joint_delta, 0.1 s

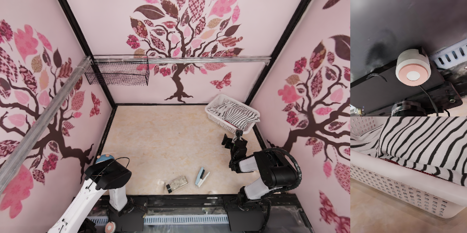R joints 3 92 14 60 17 6, 367 -332 91, 93 -24 -29, -25 -97 -2, 93. L joints 147 71 52 -83 0 -1, -115 380 115, 17 -10 -98, 54 84 1, 83. Camera -116 58 897, 63 -1 -77, -1 -100 0

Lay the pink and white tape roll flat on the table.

L501500502483499502499
